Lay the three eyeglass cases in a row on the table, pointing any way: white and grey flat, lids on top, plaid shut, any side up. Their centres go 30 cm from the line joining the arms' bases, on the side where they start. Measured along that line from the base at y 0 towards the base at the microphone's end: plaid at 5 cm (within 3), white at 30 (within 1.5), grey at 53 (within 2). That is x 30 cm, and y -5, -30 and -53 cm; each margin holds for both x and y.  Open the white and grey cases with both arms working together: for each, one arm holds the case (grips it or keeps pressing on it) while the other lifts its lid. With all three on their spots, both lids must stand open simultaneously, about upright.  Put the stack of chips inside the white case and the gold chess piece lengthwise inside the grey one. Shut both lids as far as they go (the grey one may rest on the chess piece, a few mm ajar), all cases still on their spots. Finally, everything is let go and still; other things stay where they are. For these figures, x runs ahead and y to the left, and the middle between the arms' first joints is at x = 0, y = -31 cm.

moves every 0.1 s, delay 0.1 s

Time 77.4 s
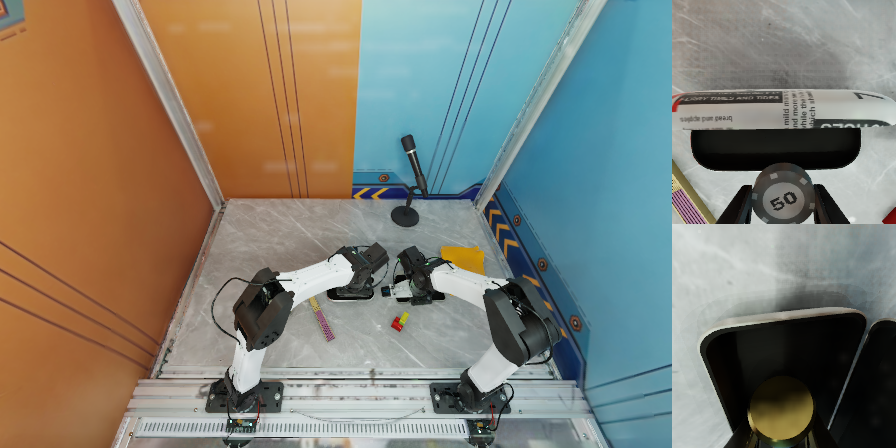C549 R568718358515595527492474596027 L513709354499597526600500503038

L497535509
L500525507
L499516504
L498512502
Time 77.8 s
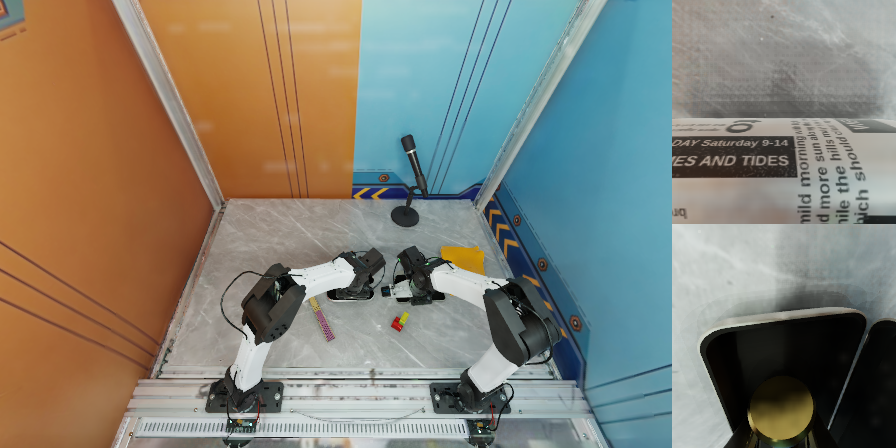C549 R568718358515595527492474596027 L513716357499597526600500503038

L496510500
L494510498
L493510497
L493510496
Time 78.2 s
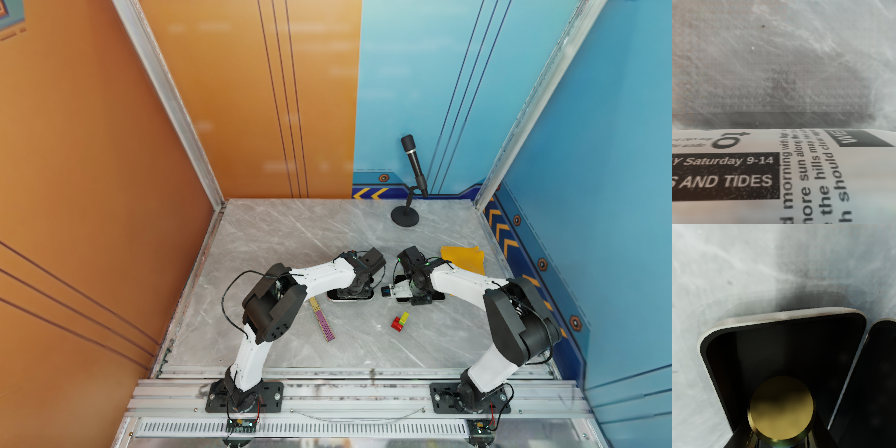C549 R568718358515595527492474596027 L514716358500596527600499503038

L493510496
L494508496
L498504497
L500502498
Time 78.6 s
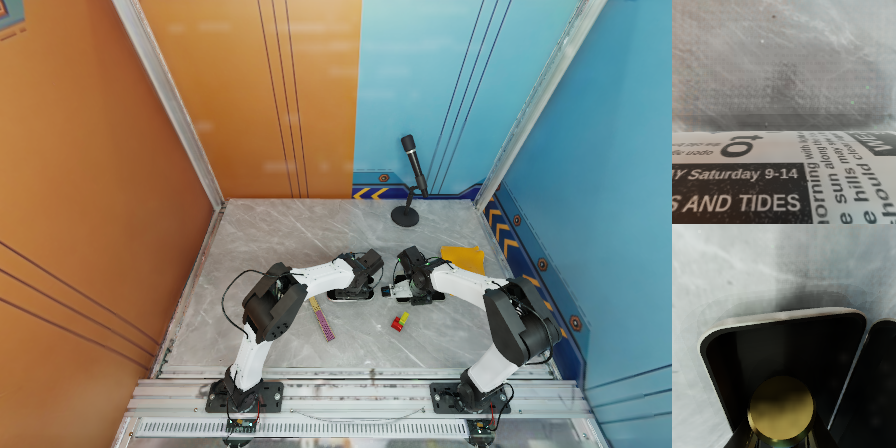C549 R568718358515595527492474596027 L512719357499597525600501502038

hold
hold
hold
hold
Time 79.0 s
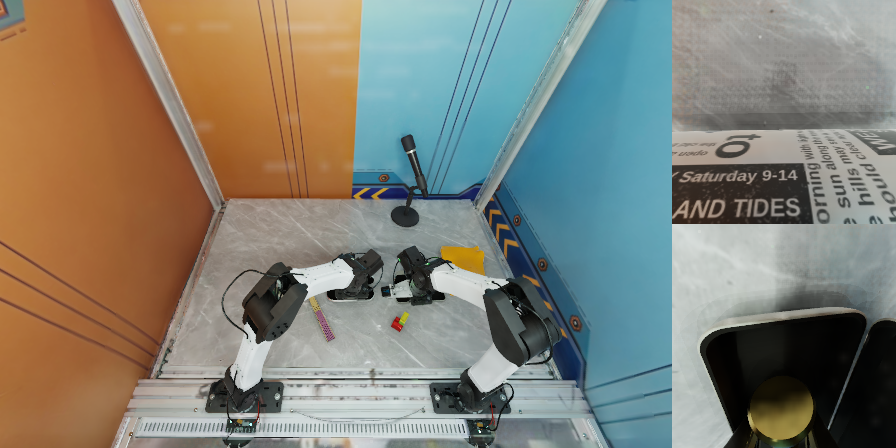C549 R568718358515595527492474596027 L512719357499597525600500502038

hold
L500499500500499500514
L500499500500499500513
L500497499500499500509
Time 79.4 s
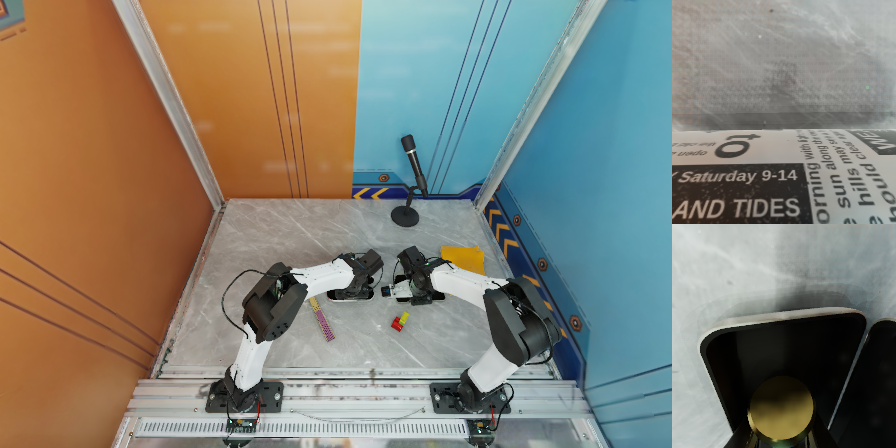C549 R568718358515595527492474596027 L512719357499597525600500502050

L500494498
R500500501500500500514 L500486496
R500500501500500500512 L500477494
R499497500500500500508 L501462493
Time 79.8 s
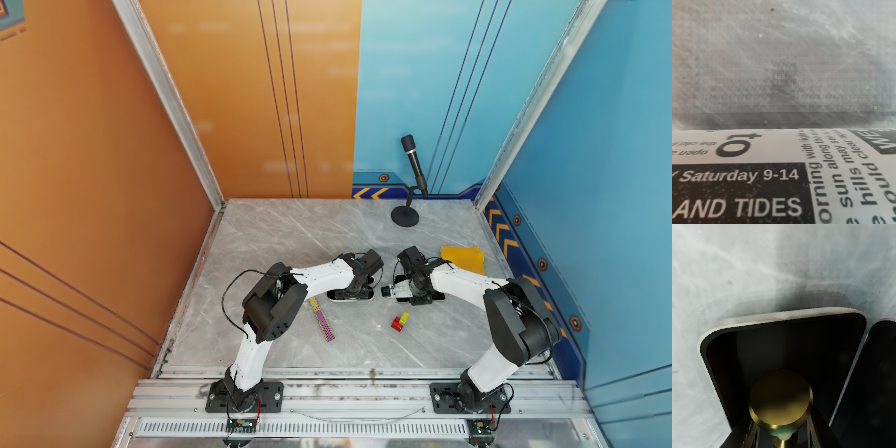C549 R568718358515595527492474596035 L512719357499597524600501502050

R499494499 L503447493
R498485497 L504428497503499497500
R497477495 L503417499503499497500
R496463494 L500424510500499498500
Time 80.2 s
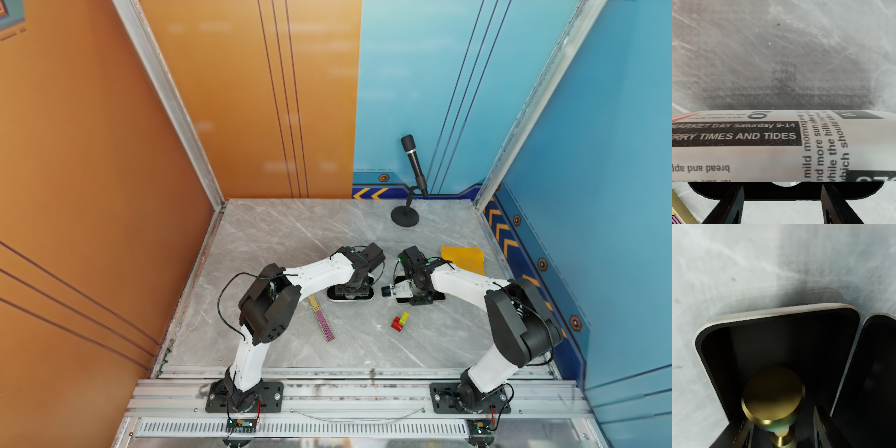C549 R568716357515595527491474596039 L513705357500597525600500502050

R494453495 L495436519496499500500
R495441498500501501500 L491470530491500502500
R498435499497502501500 L487505538487501505500
R504444508489501503506 L487537529486502507495
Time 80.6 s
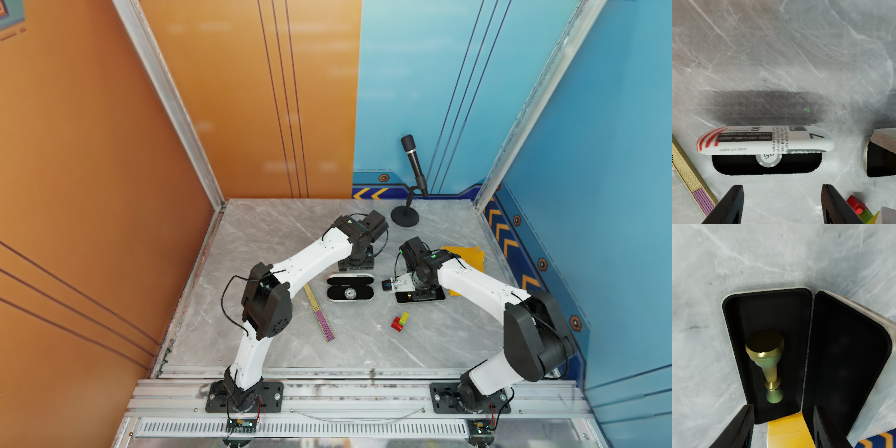C549 R566699357514595529491472596039 L514689370504597525600495505050

R509457516481500504506 L492546518487503505495
R513492523474499507509 L498535504492504502500
R512524523469496509506 L503521500497504499500
R507543511473495509505 L504510494500503498500
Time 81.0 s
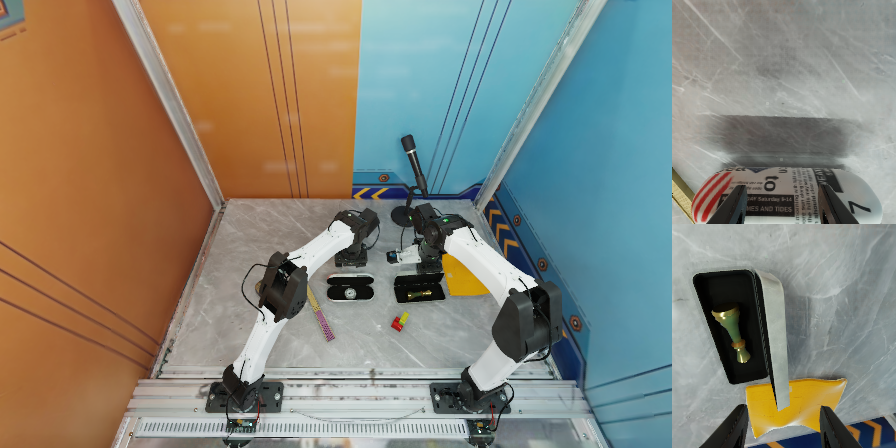C549 R568688368509598519495481598048 L511703374498599513600502504046

R501545504480495509500 L504506490
R496533498489495507500 L505497484502501498500
R494524498494496505500 L507486480504501496500
R494519498496497503500 L507482474504501497500
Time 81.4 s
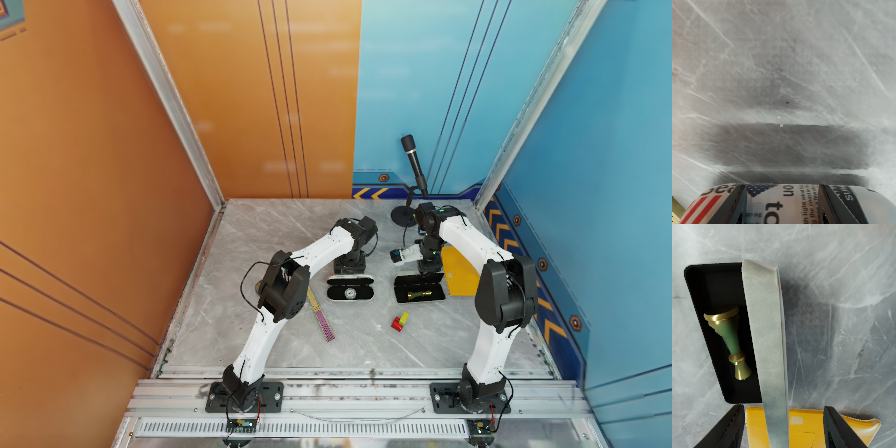C549 R570700370502600500493500600052 L510710371497599511600503503046

R495516500497498502500 L508483472503500497500
R496513500498499502500 L508487474503499497500
R497511500497499502500 L506490475503499497500
R498510499497499501500 L505495477502499497500
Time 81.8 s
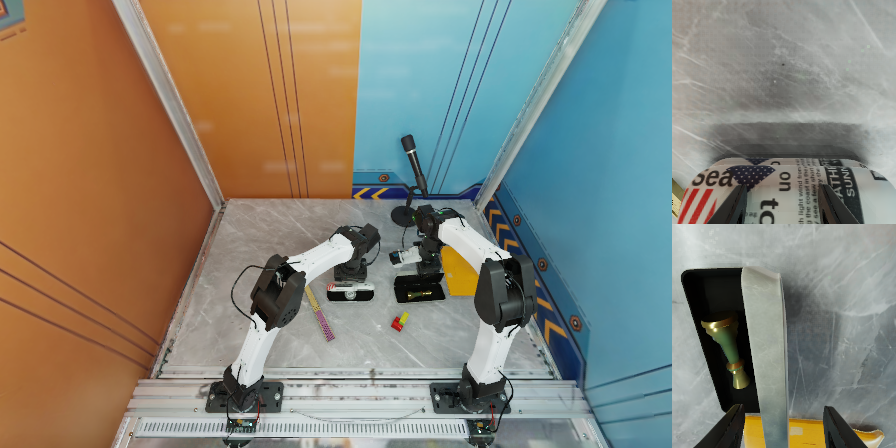C549 R570702370501600500493500600052 L511709363498599512600502502045

R498508499497499501500 L505498480502499497500
R497509499497499501500 L506500486503498497500
R498507499 L506501491503498497500
R499505500498499501494 L506503493503499497500
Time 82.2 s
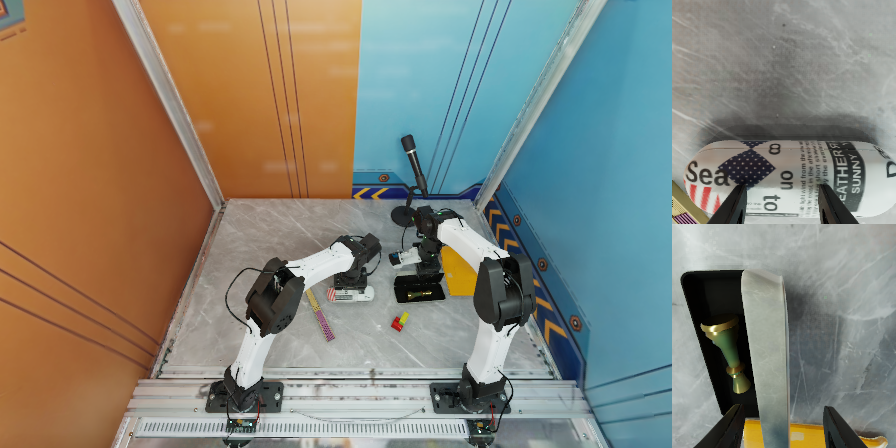C549 R570704370501600498492502600052 L511711358499599512600501502045

R499501500500499501494 L506507493
R499500500500500500488 L505507493
R500499500500500500488 L505508492
R501498499502500500488 L505508492
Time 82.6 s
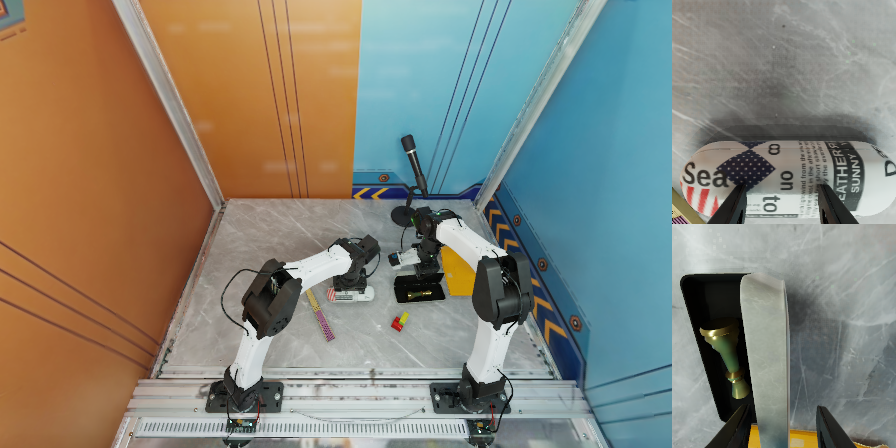C549 R569704370500600498492502600037 L511711358500599514600499503045

R501496499503500500488 L504508492
R500492497508500500488 L504505492
R501485496514500501488 L505501492
R501479496522501501488 L503490491
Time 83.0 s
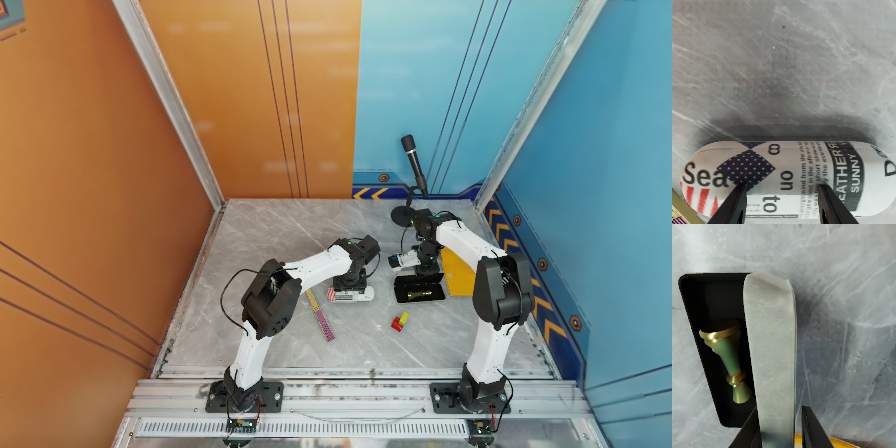C549 R570706368500600499492501600019 L511711358500599515600499503045

R501476498528501502489 L502480490
R500479500531501501491 L496465484499500500518
R500482504533502502494 L489450479500500500518
R500485508533502502495 L480440473501499499533
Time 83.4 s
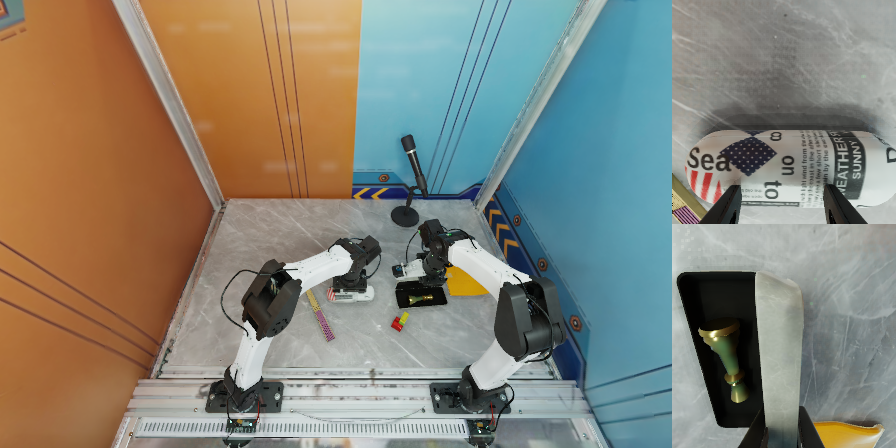C549 R570703362497598521490478597016 L509708355498599512600502502062

R500487509533503502504 L475434469502499498523
R500487512532503502500 L477447471501499498520
R500486513532504503500 L480465474499499500508
R500486515529504503500 L487484481498499502505
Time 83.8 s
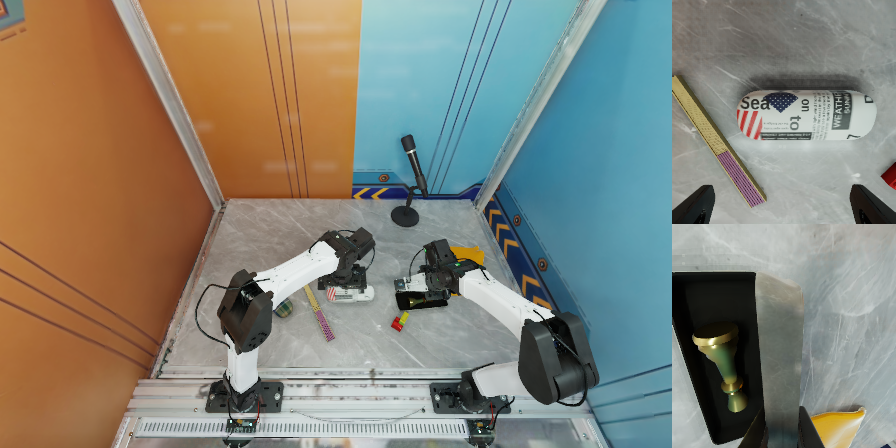C549 R570705358495590543489457590016 L504691349502599516600498502092

R500486515527504503500 L492493486498499502500
R500488517522504502500 L495494490
R500491516518505502500 L497492492
R501492515513505502500 L498491493
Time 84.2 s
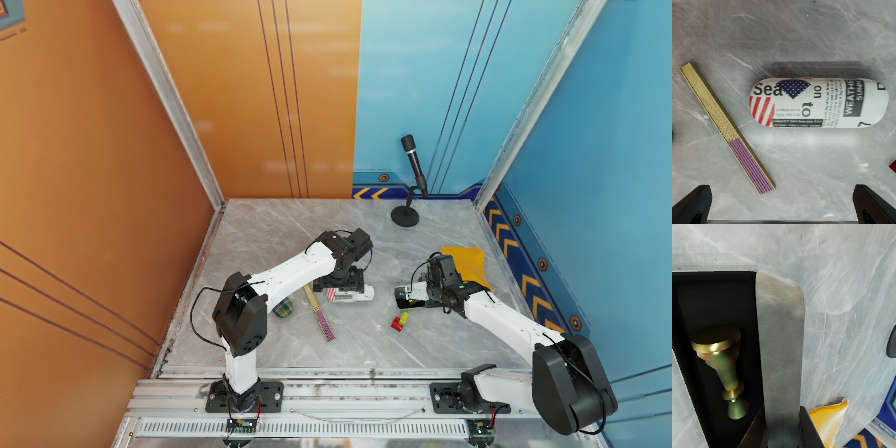C549 R570705358493583556490444582016 L502692348500599513600500502092

R501492513510505501500 L498491493
R502492510508504501500 L499491494
R502492509507504501500 L499493496
R502492508507504501500 L499497498
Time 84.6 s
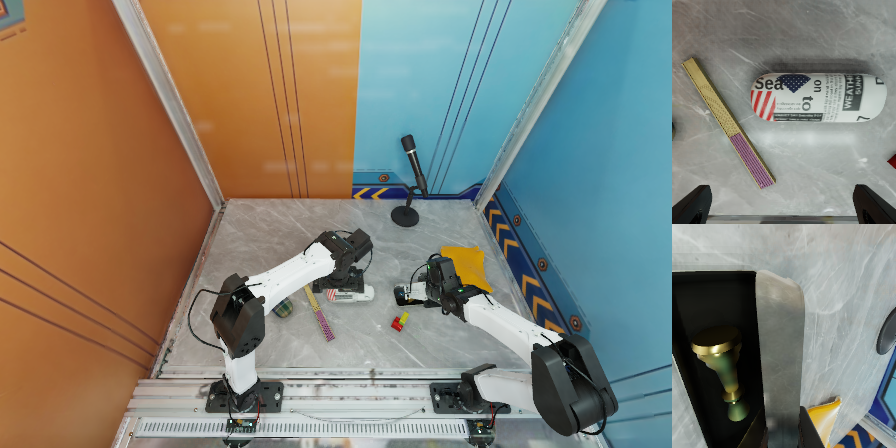C549 R570706360493580560491440579016 L502690346500599514600499503092

R502492508506504501500
R502492508506504501500
R501492507505503501500
R500492506505502501500
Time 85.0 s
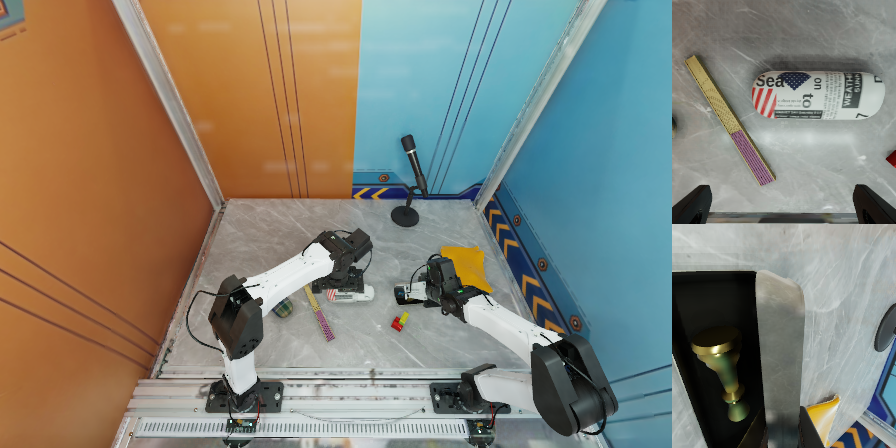C549 R571706361494579561492438578016 L502689346500599514600499503092

R499492505504501501500
R499493505504501501500
R499493504503500501500
R499494503
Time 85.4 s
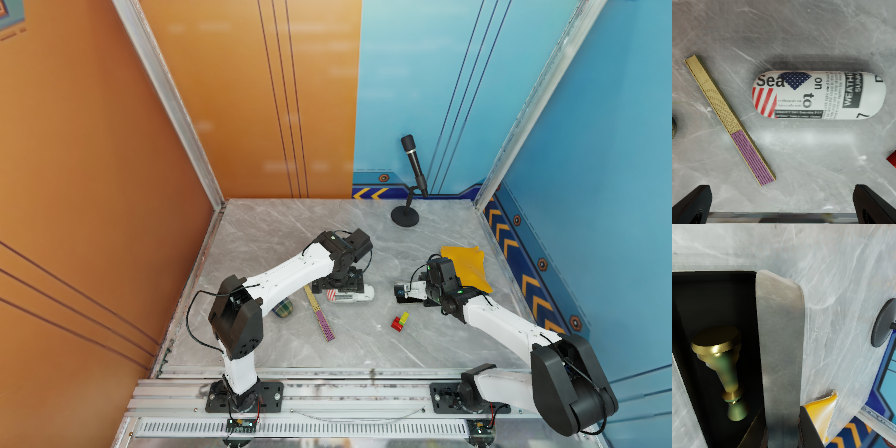C549 R571705361495577563494437577016 L502689346500599514600499503092

R499496501
R499497501
hold
hold
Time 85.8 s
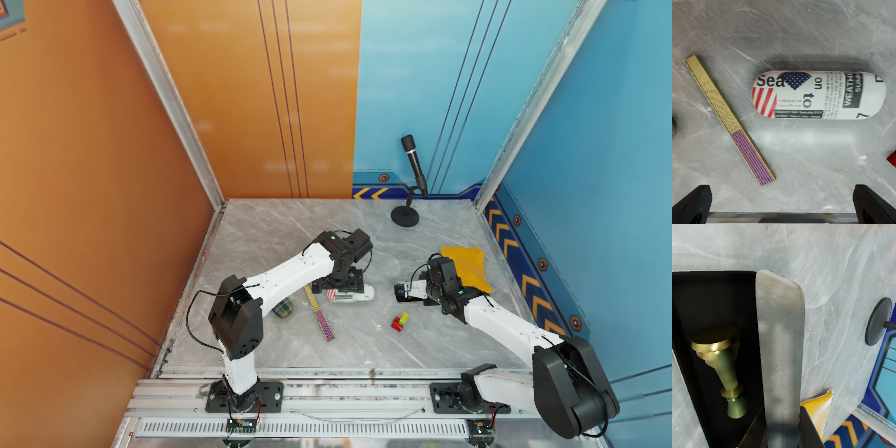C549 R571704362495576564494436576016 L502689346500599514600499503092

hold
R499500501500500500529
R499500500500500500529
R500501499498500500522
R500503496495500499500
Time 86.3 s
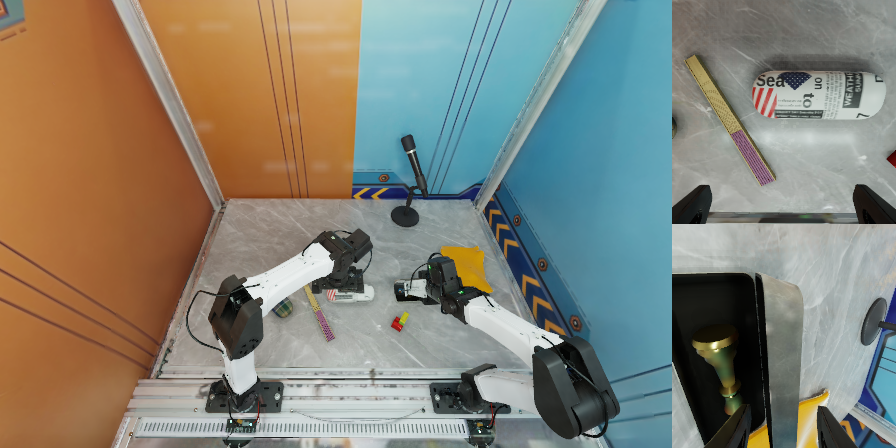C549 R570703363494575566494434575045 L502689346500599514600499503092

R501502494487499498508
R501501493479499497506
R501502491466499496505
R504507485454499495500
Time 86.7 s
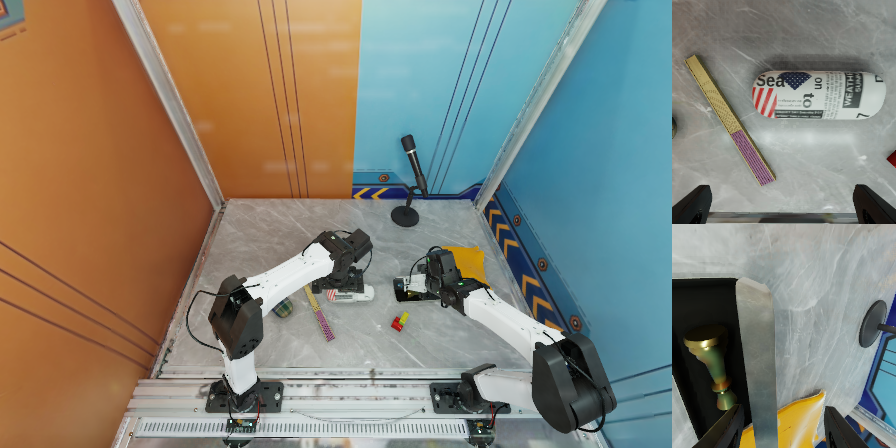C549 R569698365495581558493442581054 L502689346500599514600499503092

R506513476451499495500
R507517466451499496500
R507524454459498496500
R507526452467498497500
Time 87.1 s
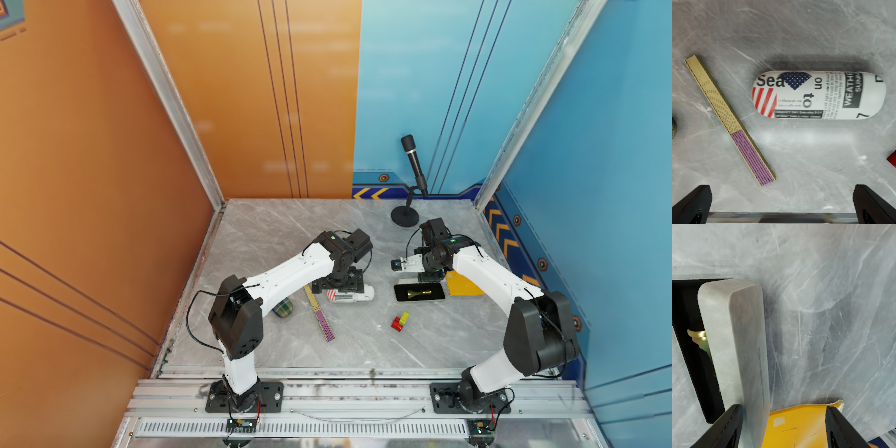C549 R569698367498596527493473596054 L502689346500599514600499503092

R507527453477498498500
R506526458484499499500
R505530460487499499500
R504527463491499499500
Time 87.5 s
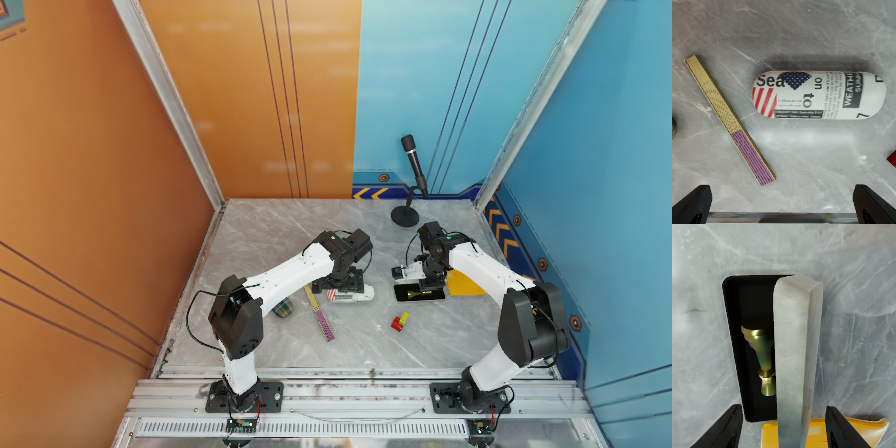C549 R571705358499599514493486599054 L502689346500599514600499503092

R502525470493499500500
R502527472493499500500
R501526476493500500500
R501524478494500500500
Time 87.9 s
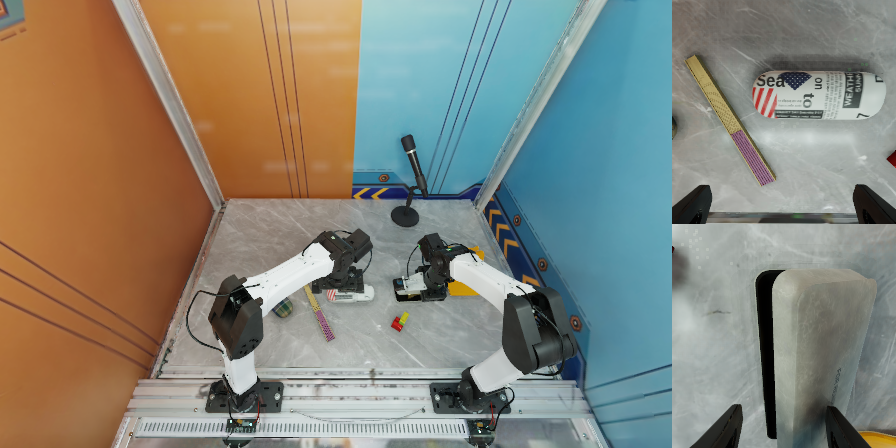C549 R571711353499599513492487599055 L502689346500599514600499503092

R500516482494500500500
R500511485495500500500
R500508485494500500500
R501508483493500500500
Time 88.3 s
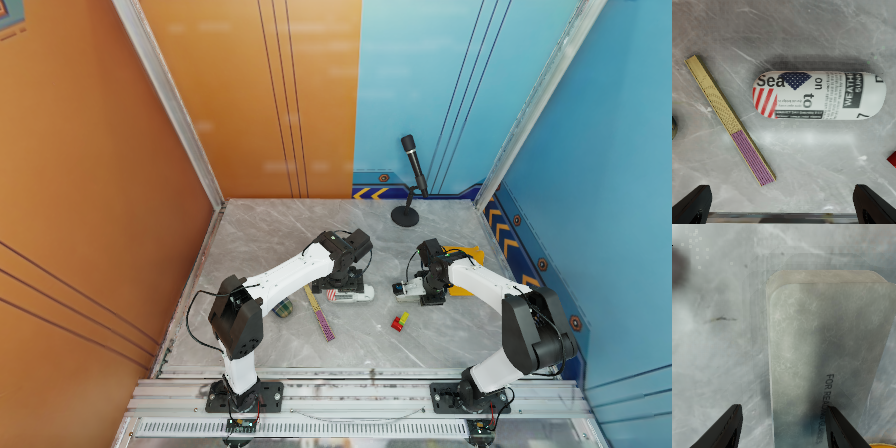C549 R571713353499599514492486599055 L502689346500599514600499503092

R501508483493500500500
R502508483493500500500
R501507484493500500500
R501505484493500500500
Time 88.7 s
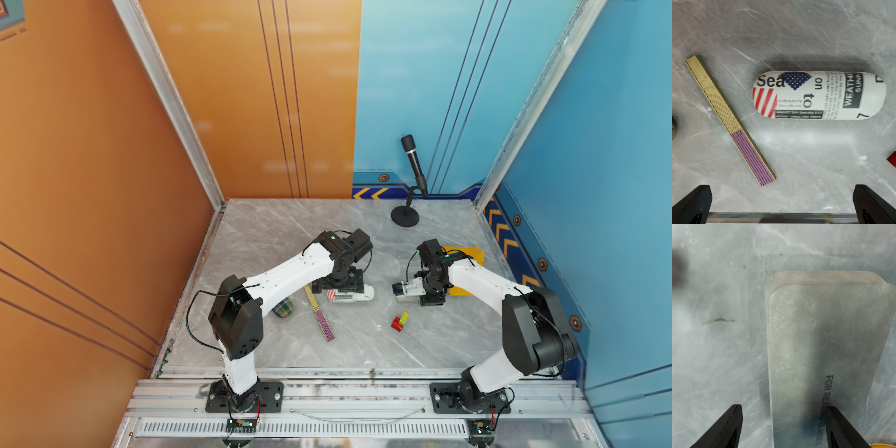C549 R571713353499599515492485599055 L502689346500599514600499503092

R502502484493500500500
R502498485493500500500
R502489485493500499500
R503480486494500499500
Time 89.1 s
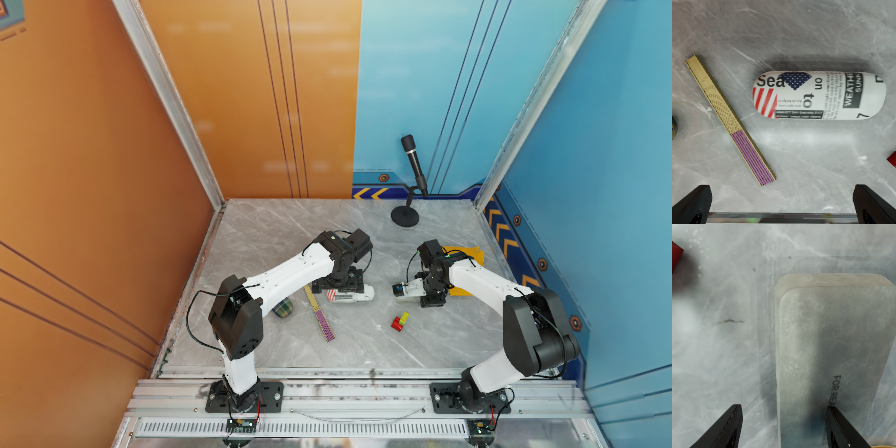C549 R571713351498599511492488599055 L502689346500599514600499503092

R505466481496500499514
R507453479500500500514
R509446472502500500526
R512447465501500500519
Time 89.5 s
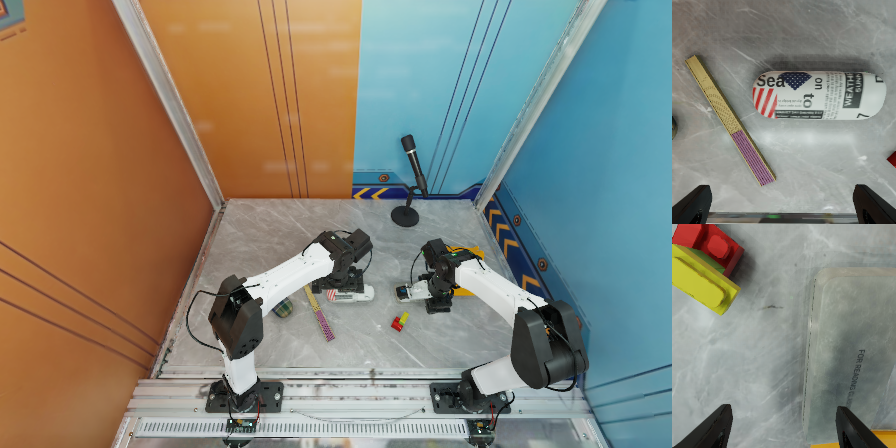C549 R573702343498600509492491599077 L502689346500599514600499503092

R511460469499500499516
R509472475498500499507
R506484487
R504490496
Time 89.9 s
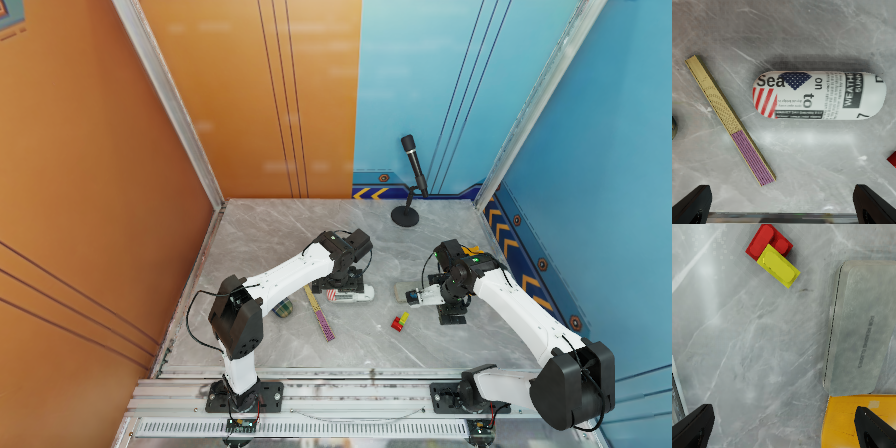C549 R575693334498600507492493599093 L502689346500599514600499503092

R502491502
R500491506
R500491507503499500500
R500493507503499500500
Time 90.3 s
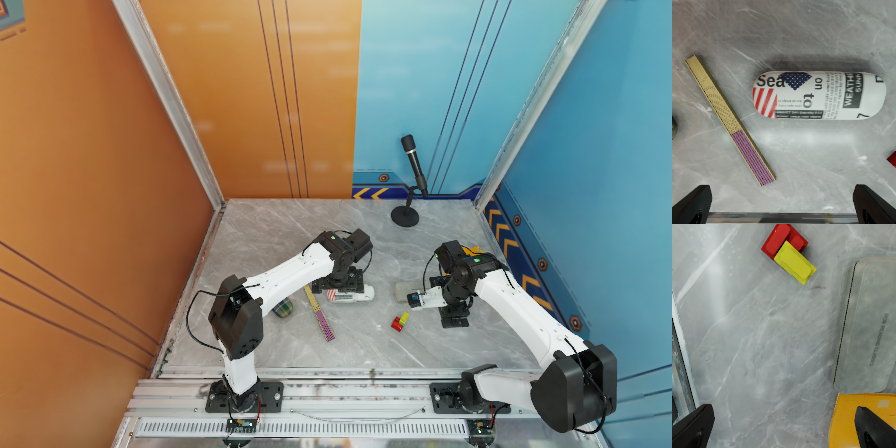C549 R575692333498600506492493599093 L502689346500599514600499503093

R501496504
R501499502
hold
hold
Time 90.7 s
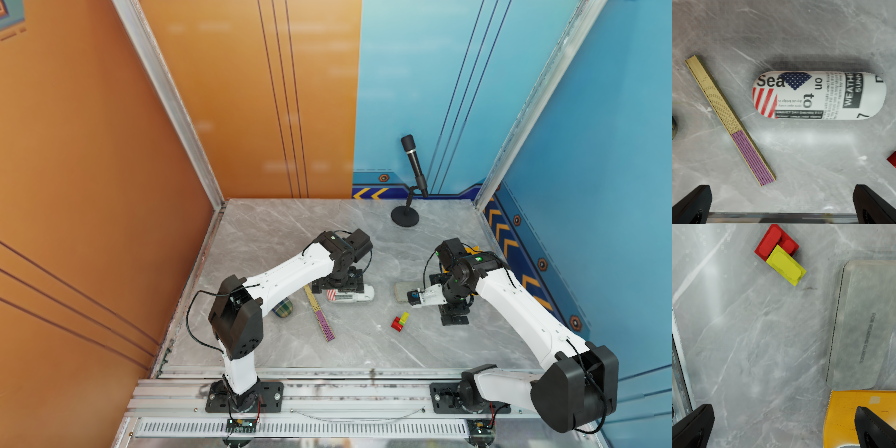C549 R575691334498600508492492599093 L502689346500599514600499503093

hold
hold
hold
hold
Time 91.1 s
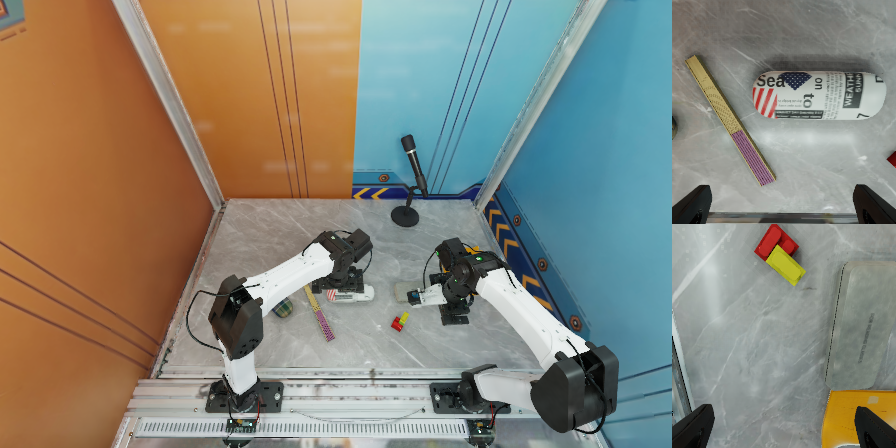C549 R575691334498600508491492599093 L502689346500599514600500503093

hold
hold
hold
hold
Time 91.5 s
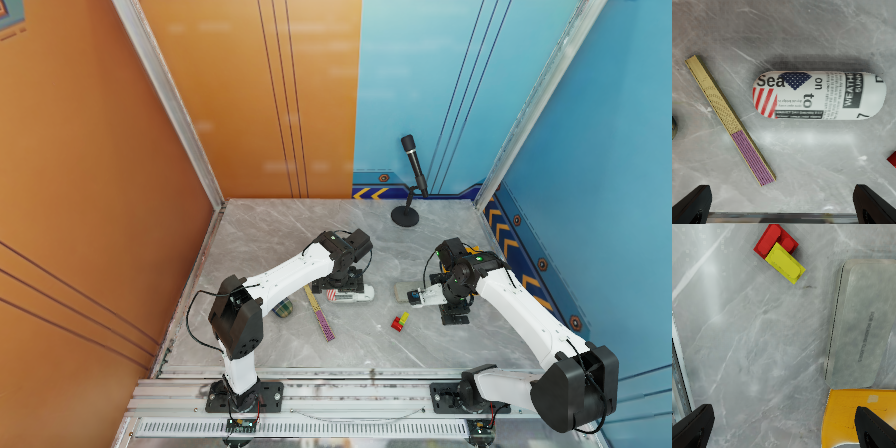C549 R576691334499600508491492599093 L502689346500599514600500503093

hold
hold
hold
hold
